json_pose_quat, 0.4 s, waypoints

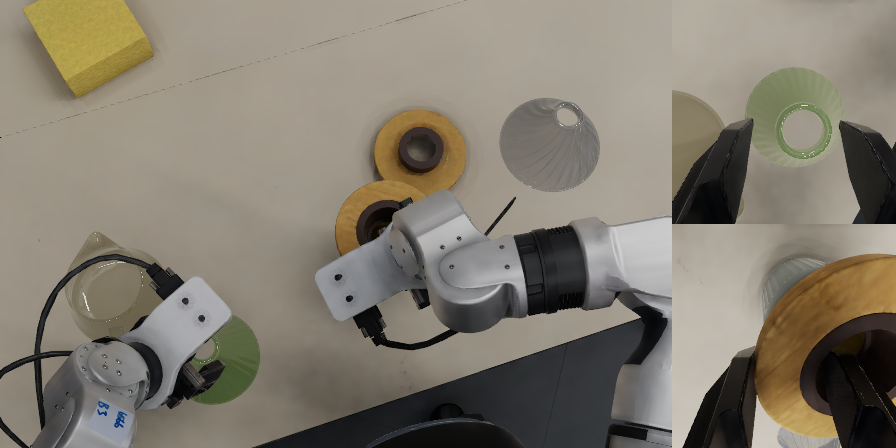R 270 -57 98, 12 3 -99, 96 24 13, 33. L 243 146 82, 23 -40 -89, -87 -49 0, 49. Camera 102 50 925, 26 -6 -96, -23 -97 0
{"right": {"position": [0.270, -0.057, 0.098], "rotation": [0.038, 0.613, 0.787, 0.050], "gripper": 0.033}, "left": {"position": [0.243, 0.146, 0.082], "rotation": [0.119, 0.839, -0.490, 0.204], "gripper": 0.049}}

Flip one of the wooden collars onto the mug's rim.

{"right": {"position": [0.268, -0.057, 0.095], "rotation": [0.037, 0.613, 0.788, 0.044], "gripper": 0.000}, "left": {"position": [0.242, 0.145, 0.083], "rotation": [0.127, 0.838, -0.491, 0.200], "gripper": 0.048}}
